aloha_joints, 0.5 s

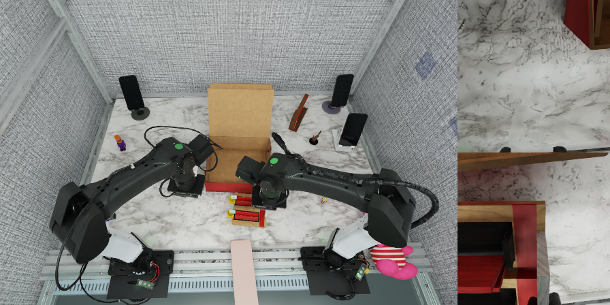R joints 56 88 63 -67 1 64, 146 -98 89, 1 -4 -100, -14 -99 4, 6. L joints -41 83 65 -72 0 -32, 182 148 115, -1 0 -100, -15 -99 0, 28. Camera -144 30 856, 55 -1 -84, -2 -100 0
[-0.708, 1.456, 1.131, -1.251, 0.007, -0.557, 0.28, 0.977, 1.530, 1.107, -1.164, 0.024, 1.112, 0.06]

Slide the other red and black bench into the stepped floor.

[-0.708, 1.461, 1.132, -1.251, 0.006, -0.557, 0.28, 1.020, 1.603, 1.082, -1.035, -0.006, 1.167, 0.00]
